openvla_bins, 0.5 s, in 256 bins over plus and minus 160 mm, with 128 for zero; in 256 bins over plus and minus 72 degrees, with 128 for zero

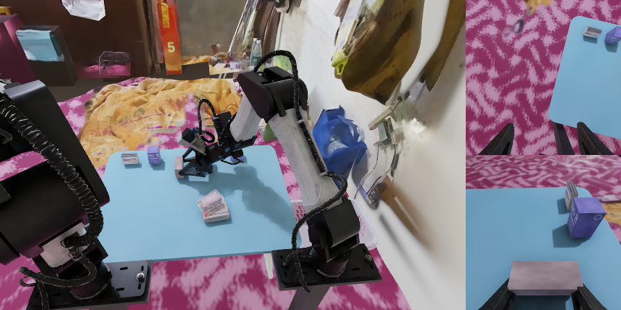R -158 34 881, -91 37 18, -12 -66 75, 55. L -408 -6 550, -19 39 90, 93 -21 29, 64. Camera 649, 4 -74 -67

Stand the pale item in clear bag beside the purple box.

124 93 110 137 126 132 251 132 121 145 127 133 142 254
